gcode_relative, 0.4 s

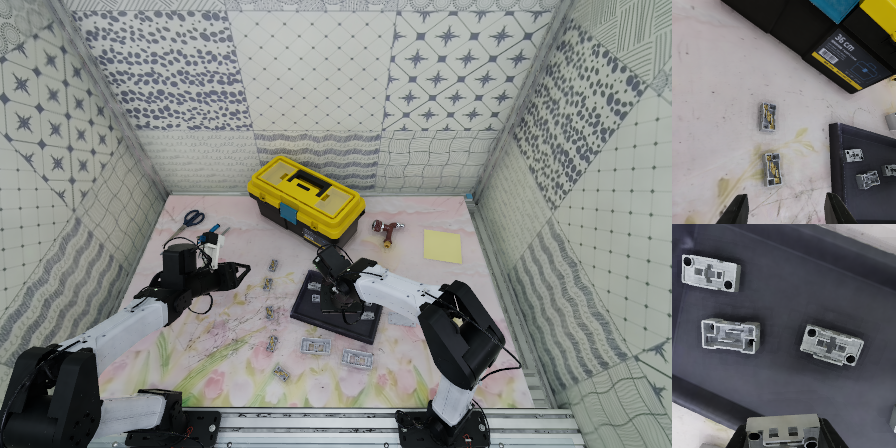R 277 -59 61, 19 20 -96, 7 -98 -19, 36. L 350 197 128, 65 -50 -58, -21 -85 49, 44. Camera -109 -63 886, 63 0 -77, 0 -100 0

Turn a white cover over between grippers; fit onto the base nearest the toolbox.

T1 G91 G1 X3.3 Y3.3 Z11.6 A7.2 B-10.9 C9.5 S28.4
T2 G91 G1 X-10.7 Y-44.5 Z4.2 A-15.9 B5.5 C-3.6 S43.7
